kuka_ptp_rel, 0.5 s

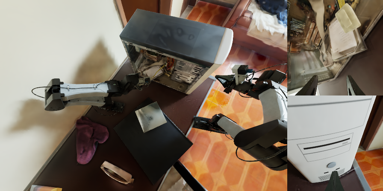R joints -27 66 40 -47 -72 -71, 246 -294 181, 51 81 -30, 84 -54 -1, 0. L joints -60 60 24 -6 -33 34, 222 153 103, 79 -26 -56, -62 -31 -72, 49. Camera -79 -2 713, 27 16 -95, 20 -97 -11

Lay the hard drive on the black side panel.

R: PTP_REL {A1 0.00, A2 -0.03, A3 0.00, A4 0.04, A5 0.02, A6 0.09}
L: PTP_REL {A1 -2.23, A2 9.27, A3 -7.83, A4 22.83, A5 1.38, A6 17.88}
L: GRIP(48.1)
